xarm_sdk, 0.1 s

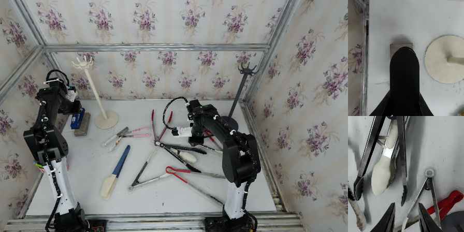R 358 -176 110, 9 9 -99, 99 -10 8, 31. L 538 447 130, 39 3 -92, 6 -100 -1, 30. Camera -136 -58 891, 65 -2 -76, -2 -100 2
right.set_servo_cartesian([358.3, -175.6, 110.1, 175.4, -5.5, 84.9])
right.set_gripper_position(280)
left.set_servo_cartesian([537.6, 447.2, 129.6, -179.6, -23.2, 3.1])
left.set_gripper_position(276)

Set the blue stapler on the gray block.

left.set_servo_cartesian([544.0, 456.7, 144.5, -179.8, -24.6, 6.1])
left.set_gripper_position(0)
